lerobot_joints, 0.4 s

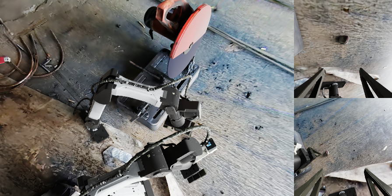R joints -16 51 77 -72 -2 -3, 211 -265 308, 67 -15 -72, -22 -98 0, 89. L joints -46 110 99 -63 4 -74, 287 -106 143, 13 -24 -96, 44 -85 27, 80. Camera -89 -385 1169, 29 42 -86, 82 -57 0
{"right_j1.pos": -16.2, "right_j2.pos": 51.4, "right_j3.pos": 76.6, "right_j4.pos": -71.7, "right_j5.pos": -2.3, "right_j6.pos": -2.8, "right_grip.pos": 96, "left_j1.pos": -46.2, "left_j2.pos": 110.1, "left_j3.pos": 98.7, "left_j4.pos": -63.2, "left_j5.pos": 4.2, "left_j6.pos": -74.2, "left_grip.pos": 86}

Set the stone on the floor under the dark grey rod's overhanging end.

{"right_j1.pos": -16.2, "right_j2.pos": 51.7, "right_j3.pos": 76.9, "right_j4.pos": -71.8, "right_j5.pos": -2.5, "right_j6.pos": -2.8, "right_grip.pos": 96, "left_j1.pos": -43.3, "left_j2.pos": 120.2, "left_j3.pos": 107.0, "left_j4.pos": -66.0, "left_j5.pos": 6.8, "left_j6.pos": -70.4, "left_grip.pos": 87}
